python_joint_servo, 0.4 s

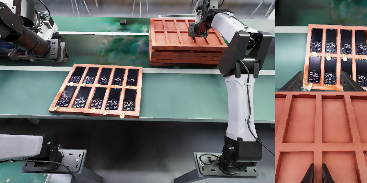R joints 1 144 140 -39 1 0, 662 -303 147, 73 0 -68, 0 -100 0, 15. L joints 2 71 72 -56 2 1, 318 322 223, 55 1 -83, 1 -100 0, 65. Camera -98 8 544, 62 1 -78, 2 -100 0
right.servo_j([0.017, 2.509, 2.450, -0.674, 0.016, 0.000])
right.gripper.move(0.015)
left.servo_j([0.035, 1.246, 1.249, -0.976, 0.027, 0.023])
left.gripper.move(0.065)

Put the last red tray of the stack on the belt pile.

right.servo_j([0.015, 2.527, 2.443, -0.674, 0.009, -0.007])
right.gripper.move(0.000)
left.gripper.move(0.066)
